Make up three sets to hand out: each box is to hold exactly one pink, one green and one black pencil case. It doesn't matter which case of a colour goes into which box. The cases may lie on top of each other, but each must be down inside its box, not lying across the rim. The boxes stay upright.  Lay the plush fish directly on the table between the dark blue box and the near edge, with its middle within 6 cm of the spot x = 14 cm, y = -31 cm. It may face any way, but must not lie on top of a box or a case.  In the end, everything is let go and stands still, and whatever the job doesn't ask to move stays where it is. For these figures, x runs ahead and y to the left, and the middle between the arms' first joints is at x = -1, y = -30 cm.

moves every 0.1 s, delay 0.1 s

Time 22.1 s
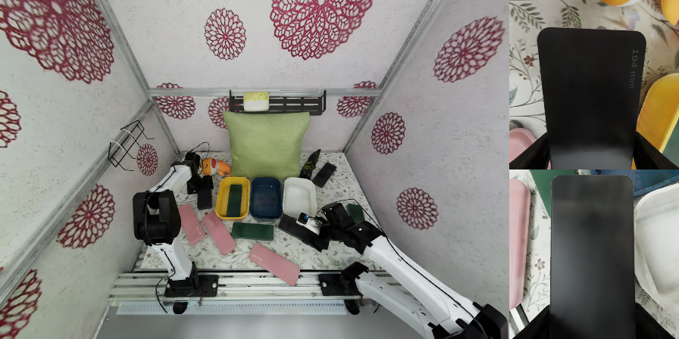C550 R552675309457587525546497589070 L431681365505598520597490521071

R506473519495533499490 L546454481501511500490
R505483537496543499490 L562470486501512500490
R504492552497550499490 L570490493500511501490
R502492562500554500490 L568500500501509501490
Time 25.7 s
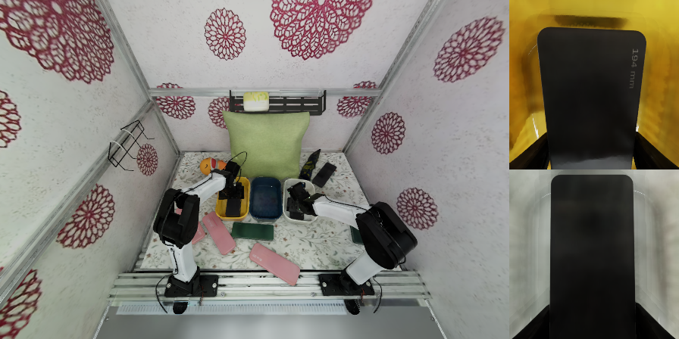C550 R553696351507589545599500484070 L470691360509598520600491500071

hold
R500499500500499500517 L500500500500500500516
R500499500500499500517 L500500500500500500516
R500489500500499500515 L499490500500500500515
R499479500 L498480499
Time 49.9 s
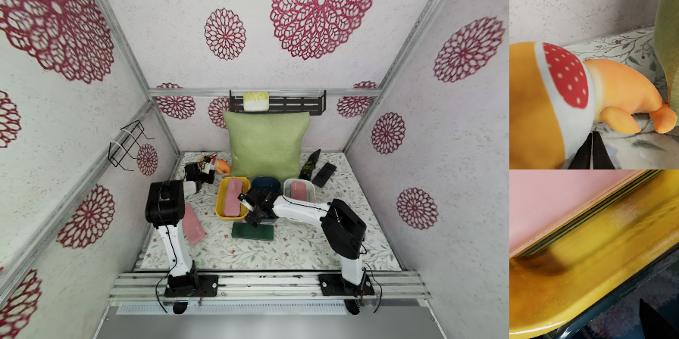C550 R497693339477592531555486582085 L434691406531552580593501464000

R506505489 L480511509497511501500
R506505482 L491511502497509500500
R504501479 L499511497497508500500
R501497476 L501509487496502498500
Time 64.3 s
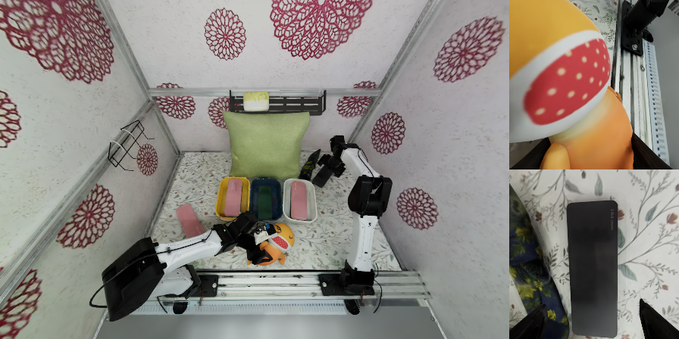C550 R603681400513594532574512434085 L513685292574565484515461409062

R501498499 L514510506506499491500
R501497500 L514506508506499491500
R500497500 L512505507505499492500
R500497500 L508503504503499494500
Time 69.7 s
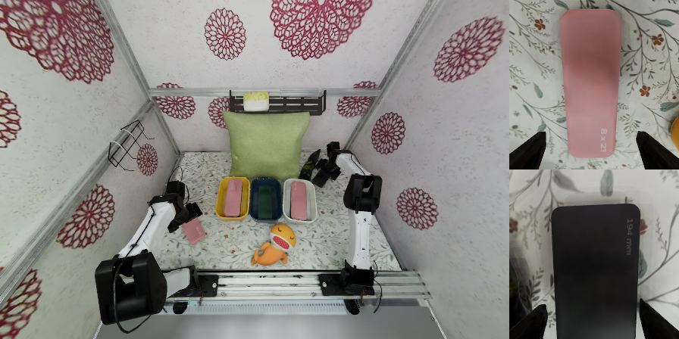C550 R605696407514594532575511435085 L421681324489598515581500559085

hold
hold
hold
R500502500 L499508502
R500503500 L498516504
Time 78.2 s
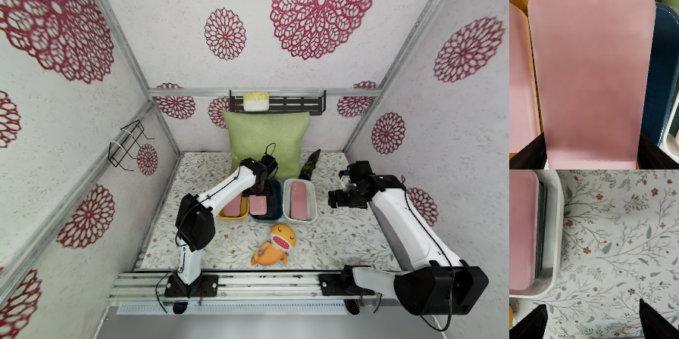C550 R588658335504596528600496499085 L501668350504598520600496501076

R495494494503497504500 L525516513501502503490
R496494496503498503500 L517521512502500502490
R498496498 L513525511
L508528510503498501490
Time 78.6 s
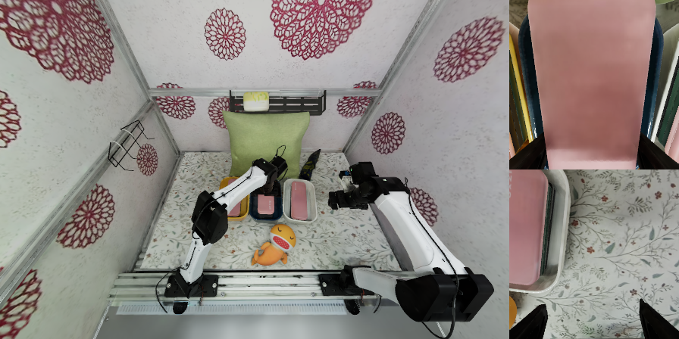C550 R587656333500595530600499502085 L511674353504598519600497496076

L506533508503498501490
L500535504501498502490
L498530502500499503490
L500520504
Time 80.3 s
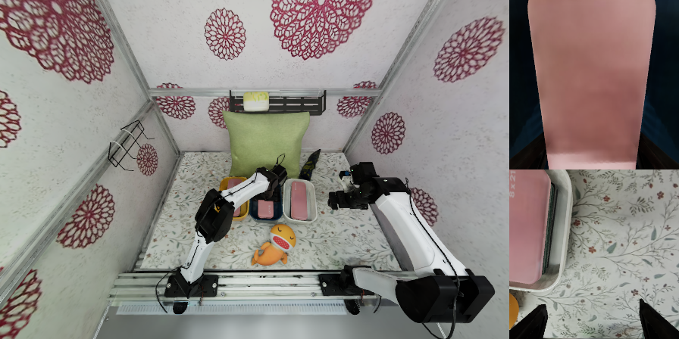C550 R587656333499595530600500503085 L511686354500598519600500497076

L501499500500500500511
L501489500500500500510
L500480500
L500463500
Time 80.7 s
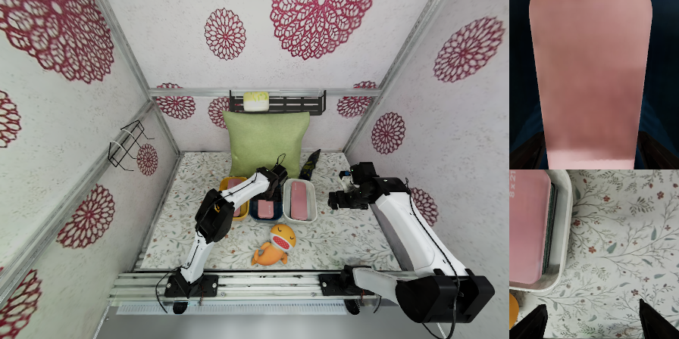C550 R587656333499595530600500503085 L511686354501598519600500497085

L498454498
L484454492499499501500
L470463485498499503500
L445477475497499504500
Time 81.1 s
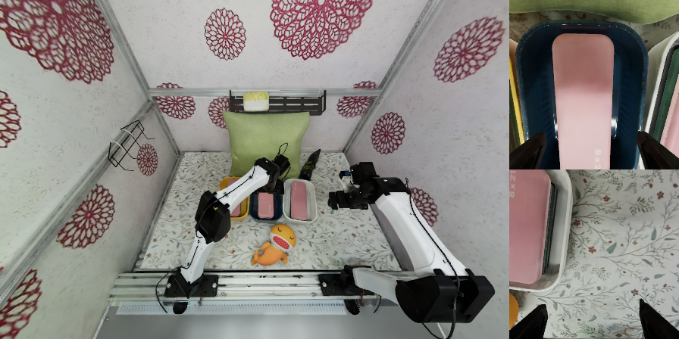C550 R587656333499595530600500503085 L513672356504597523600497497085

L430475473
L420473476503499500500
L424472482506500498500
L429478482507501498500
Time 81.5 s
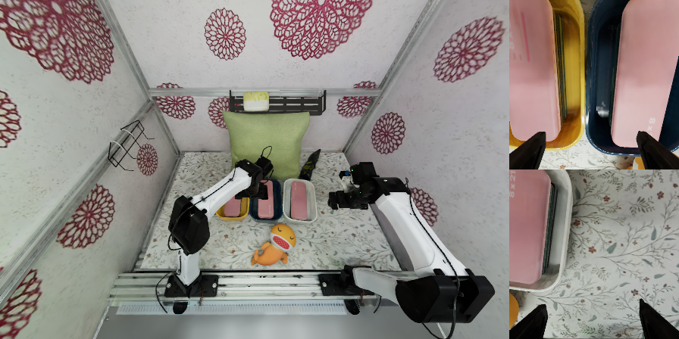C550 R587656333499595530600500503085 L490667346498598519600502501085

L432483482506502498500
L431485481505503499500
L431485481505504499500
L432485479505505498500
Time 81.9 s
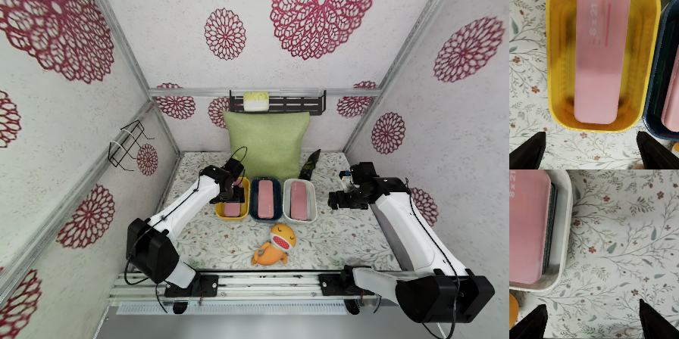C550 R587656333499595530600500503085 L466663340497597523600502505085

L433486476504505498500
L440488477503506498500
L447490478502508499500
L463494481501509499500
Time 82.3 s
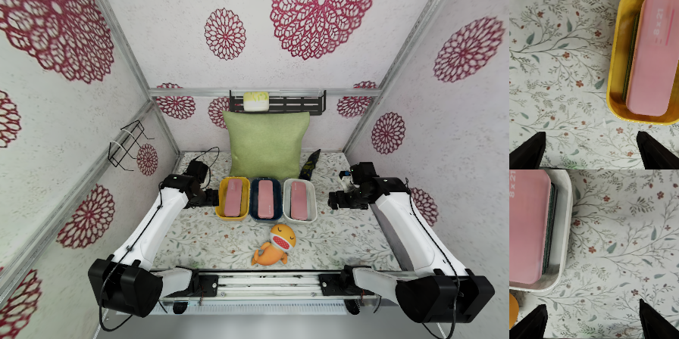C550 R587656333499595530600500503085 L441658334496596528599501510085

L475497483500509498500
L492499488500509498500
L500499492500508497500
L505499494500507497500
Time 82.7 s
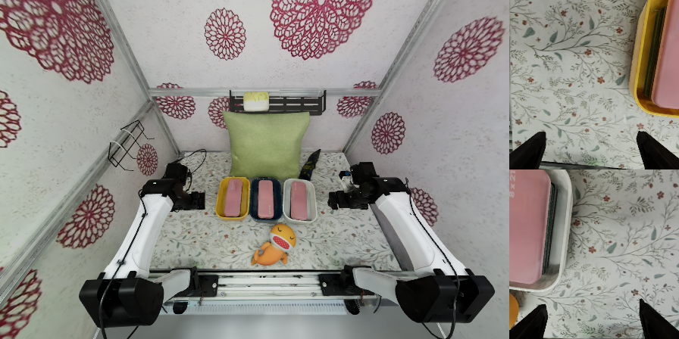C550 R587656333499595530600500503085 L431657330495596529600503507085

L505499495500505497500
L504499495500503497500
L504499495500503497500
L503499495500502498500
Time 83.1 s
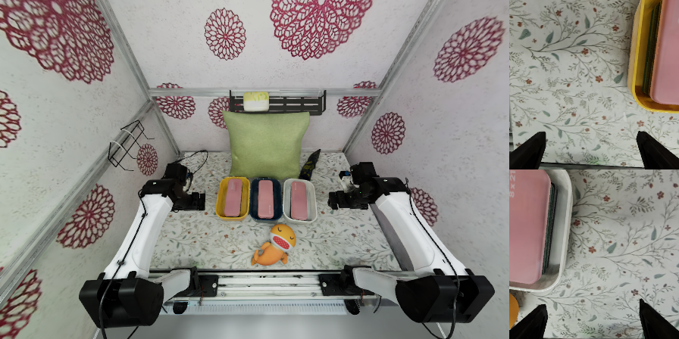C550 R587656333499595530600500503085 L432657330497596529600502504085

L502499496
L502500498
hold
hold
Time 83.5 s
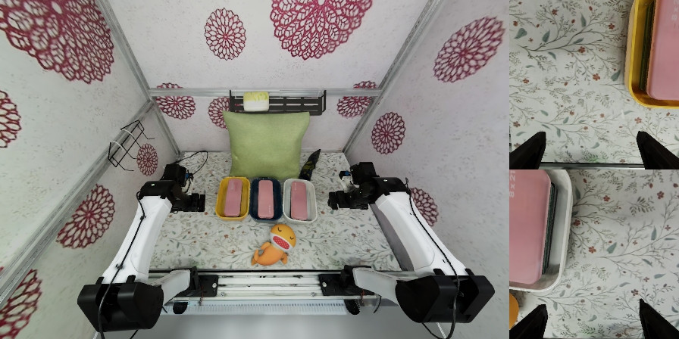C550 R587656333499595530600500503085 L433656329499596529600500502085

hold
hold
hold
hold
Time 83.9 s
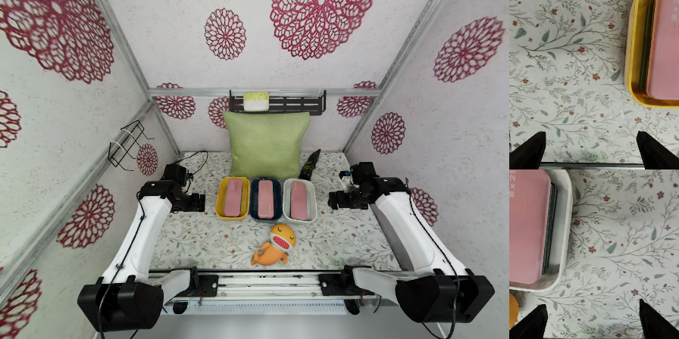C550 R587656333499595530600500503085 L433657329499596529600500502085

hold
hold
hold
hold
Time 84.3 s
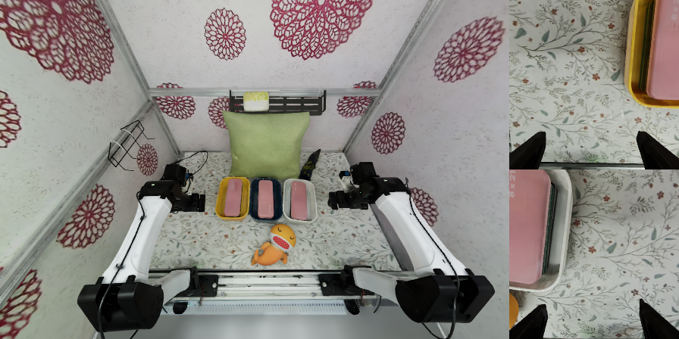C550 R587656333499595530600500503085 L433657329499596529600500502085

hold
hold
hold
hold
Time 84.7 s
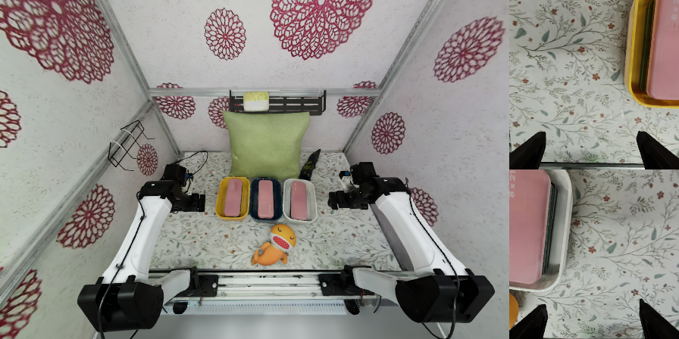C550 R587656333499595530600500503085 L433657329499596529600500502085

done
